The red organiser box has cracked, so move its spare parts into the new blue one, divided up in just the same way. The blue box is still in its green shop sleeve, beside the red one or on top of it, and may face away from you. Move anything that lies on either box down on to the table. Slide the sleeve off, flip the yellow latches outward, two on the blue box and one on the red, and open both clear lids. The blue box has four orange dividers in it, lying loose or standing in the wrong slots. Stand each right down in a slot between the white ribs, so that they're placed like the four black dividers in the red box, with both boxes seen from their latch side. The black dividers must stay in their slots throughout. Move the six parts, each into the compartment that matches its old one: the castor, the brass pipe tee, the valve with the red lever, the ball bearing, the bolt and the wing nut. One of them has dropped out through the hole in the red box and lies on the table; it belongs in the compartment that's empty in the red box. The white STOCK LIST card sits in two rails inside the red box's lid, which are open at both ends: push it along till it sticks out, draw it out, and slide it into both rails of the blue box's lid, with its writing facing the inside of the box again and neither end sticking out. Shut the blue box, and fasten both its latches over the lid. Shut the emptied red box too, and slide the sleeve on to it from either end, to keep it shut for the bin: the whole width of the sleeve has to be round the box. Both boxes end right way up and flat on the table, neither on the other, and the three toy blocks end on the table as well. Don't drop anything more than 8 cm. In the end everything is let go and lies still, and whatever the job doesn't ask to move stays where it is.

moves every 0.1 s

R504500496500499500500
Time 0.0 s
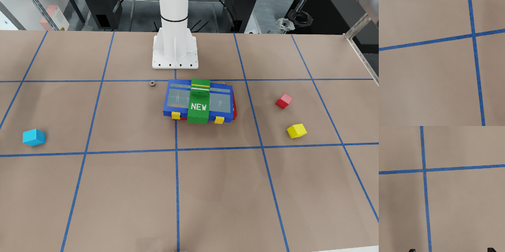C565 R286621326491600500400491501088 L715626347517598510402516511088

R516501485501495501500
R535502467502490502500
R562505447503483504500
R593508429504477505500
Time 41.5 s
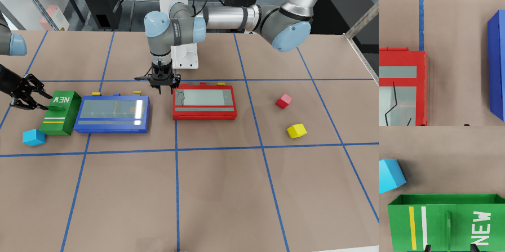C565 R365650339525597501497500600053 L486660366501600492400501499052

L579478494503500500500
L556483496
L535489498
L519494499
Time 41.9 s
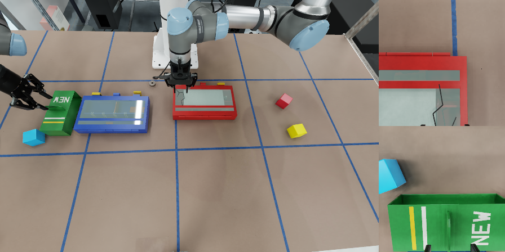C565 R365650339525597501497500600053 L501655365501600494400501499052

L509497499
L504498499
L502499499
hold
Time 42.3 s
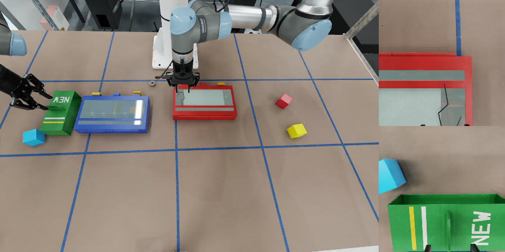C565 R365650339525597501497500600053 L502655365501600495400501499052

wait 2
L507503503
L526510514
L553518529501500501500
L582523545502500501500
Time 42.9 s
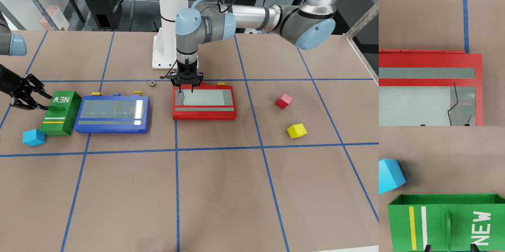C565 R365650339525597501497500600053 L509657367501600495400501499052

L606522560504501501500
L589516551503501501500
L596508556504501500500
L594500556503500500500
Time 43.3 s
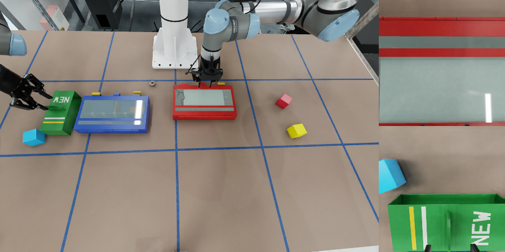C565 R365650339525597501497500600053 L532661380500600497400500499052

L590493554503500500500
L574491545
L551491532
L530494519
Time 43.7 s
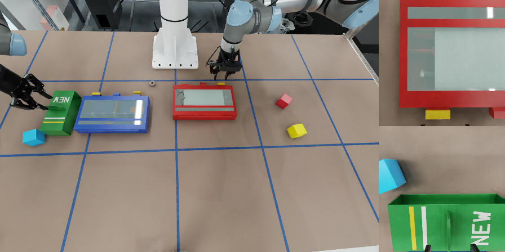C565 R365650339525597501497500600053 L551660390500600499400500499052

L515496511
L506498506
L502499503
L500500502
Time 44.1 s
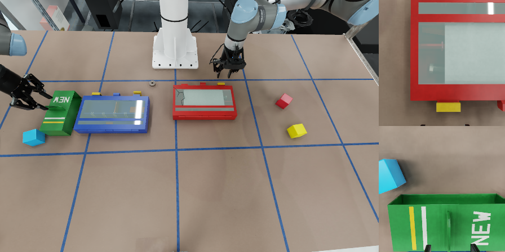C565 R365650339525597501497500600053 L553659392500600500400500499052

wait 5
R502500501500498501500
R508499504498491502500
R518499510497482504500
R528498517495471505500
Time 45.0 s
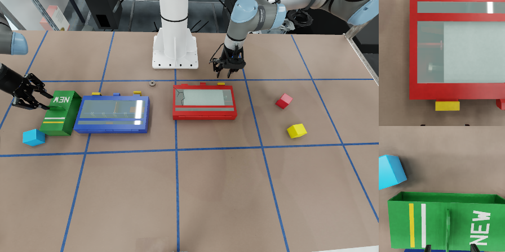C565 R366650340523597501490501600053 L553659393500600500400500499052

R537497523493462507500
R541495529493455508500
R543493532492451508500
R540492533493452508500
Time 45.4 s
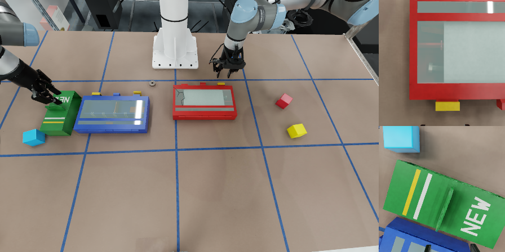C565 R376649346516599502457505590053 L553659393500600500400500499052

R534492531494457507500
R525493525496466505500
R516495517498478504500
R509497510499487502500
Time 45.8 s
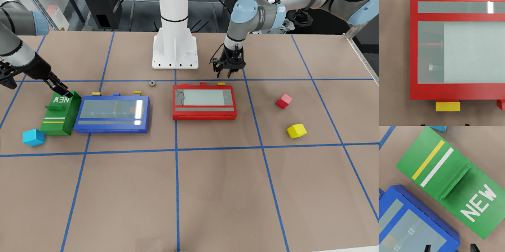C565 R382647353511599502432506573053 L553659392500600500400500499052

R505499506499493501500
R503500503500497500500
R502500502
hold
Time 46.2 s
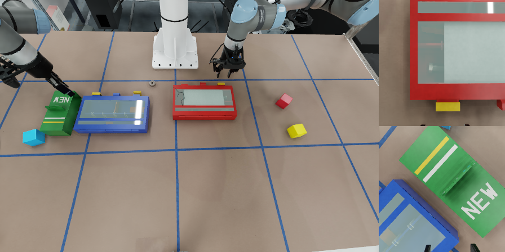C565 R383647354511599502429506570053 L553659392500600500400500499052

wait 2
R502502502500497501500
R508507508499489502500
R516514517498477504500
R525521526496464505500
R532526535496453506500
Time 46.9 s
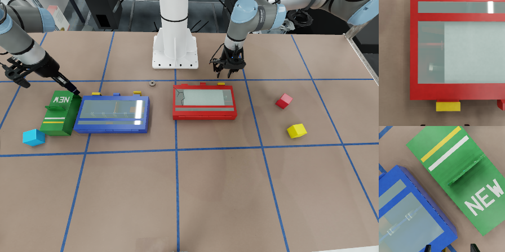C565 R387650357508600503418505557053 L553659392500600500400500499052

R537529541495447506500
R537528544496445506500
R534524542496450505500
R527518534497460504500
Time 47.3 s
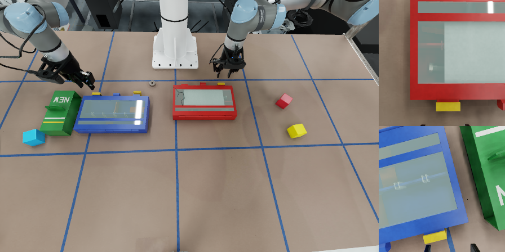C565 R395656367502600501401502517053 L553659392500600500400500499052

R519512523498473503500
R511507513499484502500
R506503506499492501500
R503501502500496500500
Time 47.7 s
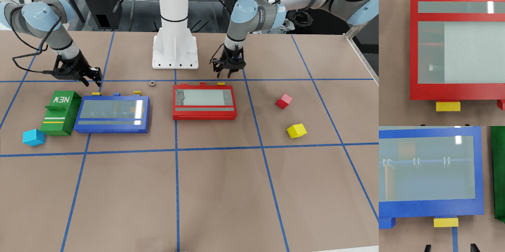C565 R398659372500600500400500499053 L553659392500600500400500499052

hold
hold
hold
hold
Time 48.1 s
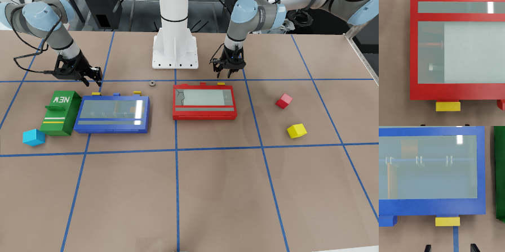C565 R399658372500600500400500498053 L553659392500600500400500499052

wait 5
R500504495 L499503497
R501507491 L498507493501499500500
R502509486 L497509490
R503510484 L497512488
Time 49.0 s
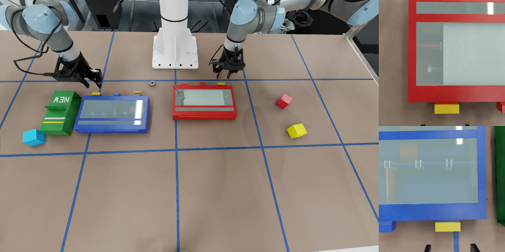C565 R399660370500600500400500499053 L553660391500600500400500499052

R503510484 L497512488500498500500
R502508487 L497510490
R502509491 L498511493
R501510495 L499511495
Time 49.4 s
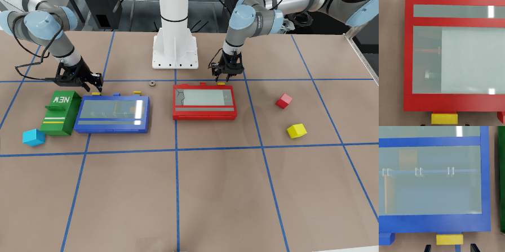C565 R399662367500600500400500499053 L552662389500600500400500498052

R501512497 L500512497
R500512499 L501513498
R500512500 L501513499
R501511501 L501512499
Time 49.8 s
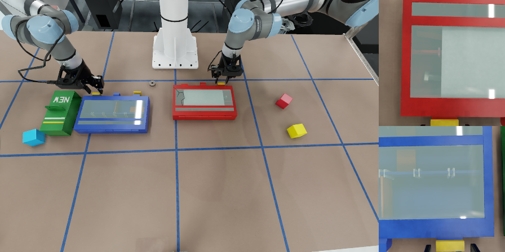C565 R399665366500600500400500499053 L552665389500600500400500497052

R501511501 L500512500
R501510501 L500511500
R501509501 L500510500
R501508501 L500509500
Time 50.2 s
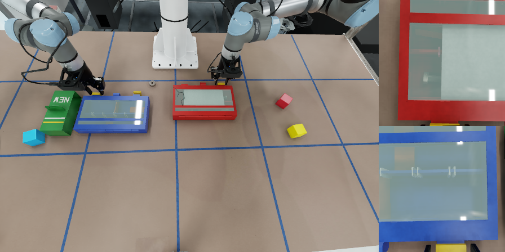C565 R399667366500600500400500499053 L552667389500600500400500497052

R500507501 L501508500
R500506500 L501507500
R500506500 L501507500
R501505500 L501506500
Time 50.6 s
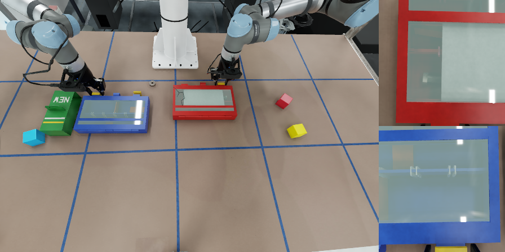C565 R399669366500600500400500499053 L552669388500600500400500497052

R501505501 L500506500
R501504501 L500506500
R501504501 L500506500
R501504501 L500506500
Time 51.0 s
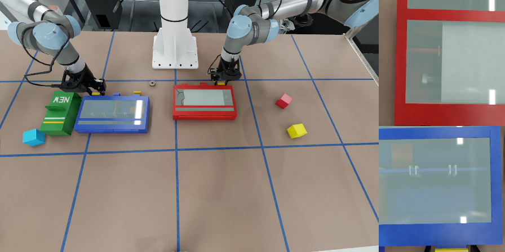C565 R399670366500600500400500499053 L552670388500600500400500497052

R500504501 L501506500
R500505501 L501505501
R500504501 L501505501
R501503501 L501504501
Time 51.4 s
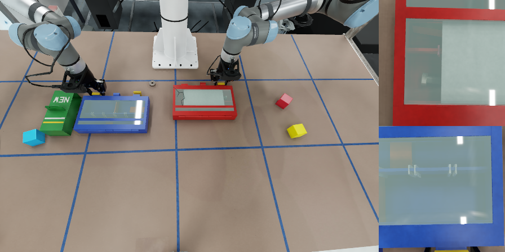C565 R399671366500600500400500499053 L552671389500600500400500497052

R501502501 L501503500
L501503500
L501502500
R501500501500499500460 L501501500500500500460
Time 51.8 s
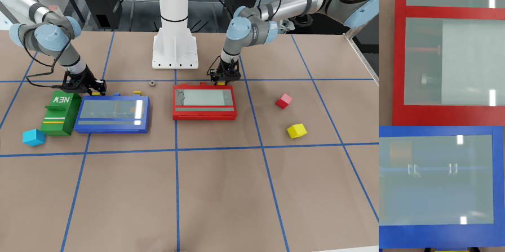C565 R399671366500600500400500499053 L552671389500600500400500497052

R500499500500499500460 L500499500500500500460
R500498500500499500460 L500499500500500500460
hold
R500498500500500500461 L500499500500500500460
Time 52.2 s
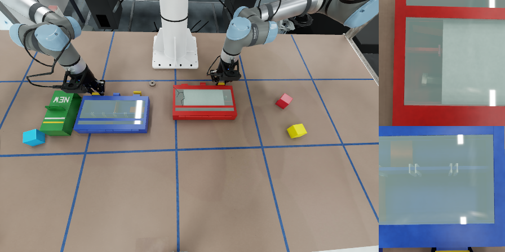C565 R399671366500600500400500498037 L552671389500600500400500497037

R500498500500500500463 L500499500500500500463
R500498500500500500463 L500499500500500500463
R500499500500500500463 L500499500500500500463
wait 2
R500498500 L500497500
R500496500 L500495500
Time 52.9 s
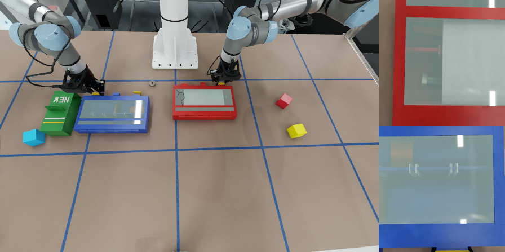C565 R400670366500600500400500498037 L552671389500600500400500497037

R500497500495500500490 L500496500495500500490
R500498501490500500490 L500498501491500500490
R500500501485500500490 L500500501486500500490
R500502502483500500490 L499502501483500500490
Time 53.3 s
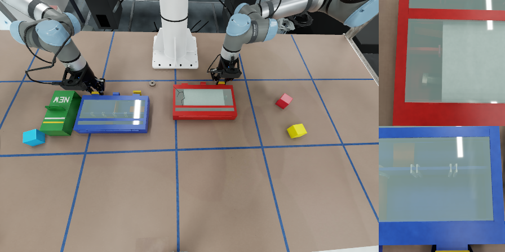C565 R400670366500600494400500498037 L552670389500600494400500497037

R500503502481500500490 L499502501481500499490
R500503502480500499490 L499502501480500499490
R500503502480500499490 L499502501480500500490
R500503502480500499490 L499502501480500500490
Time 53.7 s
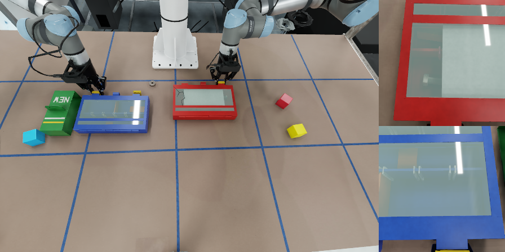C565 R399671367500598478400500497037 L552671389501598478400501497037

R500503501480500499490 L499502501480500500490
R500503501480500499490 L499502501480500500490
R500504501480500499490 L499503501480500500490
R500505501480500499490 L499505501479500500490
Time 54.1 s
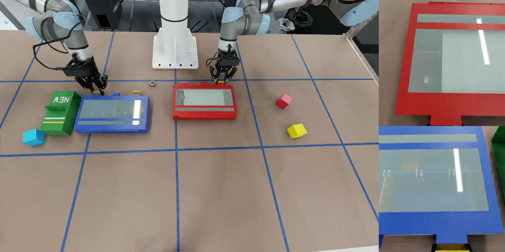C565 R400671367501593462400500497037 L552672389501593462400500497037

R500504501484500500516 L499504501484500500515
R500503501489500500516 L499503500489500500515
R500497504494500500516 L499496503494500500515
R499491507497500500516 L499490506497500500515
